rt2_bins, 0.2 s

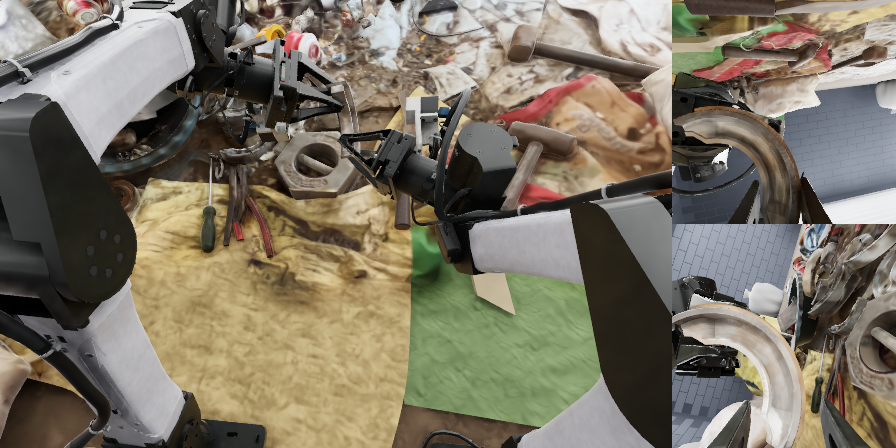R 396 16 182, 47 88 -4, 27 -18 -94, 47. L 440 44 235, 16 -91 -38, 99 12 12, 26. Camera 50 -8 570, 49 8 -87, 8 -100 -4

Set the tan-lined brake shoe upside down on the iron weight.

0 128 128 127 128 128 128 125 128 128 128 128 128 128 255
